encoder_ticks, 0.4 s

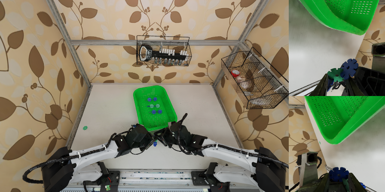R joints 54 69 35 -2 -6 89, 198 -8 136, 39 71 -58, -34 -48 -81, 31. L joints -56 68 34 -5 7 -89, 177 9 124, 33 -70 -63, 34 -54 77, 31. Camera -114 63 882, 64 0 -77, 0 -100 0
2658,2832,2444,2027,1979,3059,31,1411,2822,2434,1991,2125,1039,31

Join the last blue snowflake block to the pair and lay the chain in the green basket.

2639,2840,2471,2002,1963,3041,20,1408,2819,2432,2000,2115,1034,22
